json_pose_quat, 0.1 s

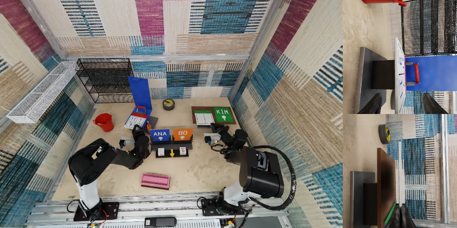R 394 -315 137, 89 44 -10, 12 -1 99, 4. L 402 147 101, 93 36 -10, 12 -4 99, 59. Camera -66 -59 784, 65 -1 -76, -3 -100 -1
{"right": {"position": [0.394, -0.315, 0.137], "rotation": [0.333, 0.412, 0.618, 0.581], "gripper": 0.004}, "left": {"position": [0.402, 0.147, 0.101], "rotation": [0.359, 0.444, 0.593, 0.568], "gripper": 0.059}}

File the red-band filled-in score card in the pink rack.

{"right": {"position": [0.394, -0.315, 0.142], "rotation": [0.340, 0.407, 0.618, 0.581], "gripper": 0.000}, "left": {"position": [0.401, 0.147, 0.106], "rotation": [0.368, 0.441, 0.591, 0.566], "gripper": 0.060}}
